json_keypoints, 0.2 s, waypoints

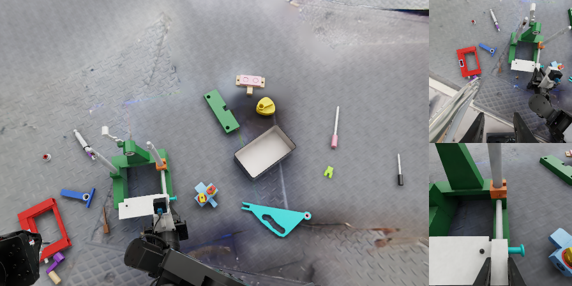R 320 26 75, 86 -9 -51, -13 -99 -5, 20. L 265 210 403, 42 0 -91, 0 -100 0, 35. Camera 165 -64 875, 34 -10 -93, -29 -96 0
{"right": {"points": [217.3, 37.2, 135.9, 322.7, 46.1, 75.7, 317.4, 6.9, 73.7]}, "left": {"points": [214.2, 210.0, 511.6, 264.7, 182.9, 402.6, 264.9, 237.7, 402.9]}}

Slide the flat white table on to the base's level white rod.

{"right": {"points": [233.8, 35.3, 137.0, 338.2, 34.3, 77.1, 335.6, 14.5, 76.2]}, "left": {"points": [214.1, 210.0, 511.6, 264.7, 182.7, 402.6, 264.9, 237.9, 402.9]}}
